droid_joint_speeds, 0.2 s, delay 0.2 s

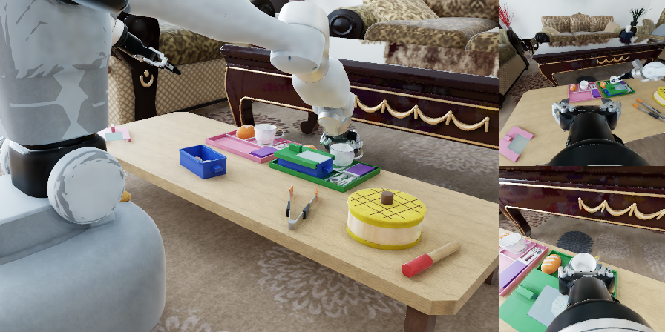R joints 12 67 -72 42 91 -14 -2, 780 -194 237, 66 24 -71, 34 -94 0, 74. L joints 34 -11 13 -142 -93 20 -53, 451 182 473, 80 -18 -58, -22 -98 0, 100. Camera -434 -880 733, 70 61 -37, 66 -75 1

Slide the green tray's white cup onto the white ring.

[0.01, -0.15, 0.01, 0.34, 0.03, 0.00, 0.20, 0.36, 0.00, 0.00, 0.00, 0.00, 0.00, 0.00, 0.00, 0.01]
